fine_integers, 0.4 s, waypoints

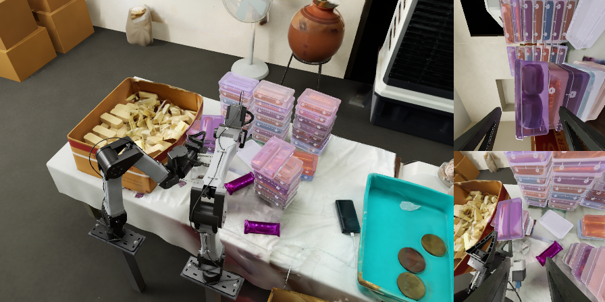R 407 -90 291, 64 35 -69, 28 -94 -21, 54. L 433 37 187, 100 -5 -1, -1 1 -100, 88. Camera -462 -466 1200, 63 28 -72, 41 -91 0
40663,-9029,29095,-26224,-2585,-10441,5401,43286,3743,18703,-11848,12639,-12319,8796

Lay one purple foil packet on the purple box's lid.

33859,-10955,28095,-27707,1939,-11029,7453,44180,3702,18703,-12094,12253,-12043,6737
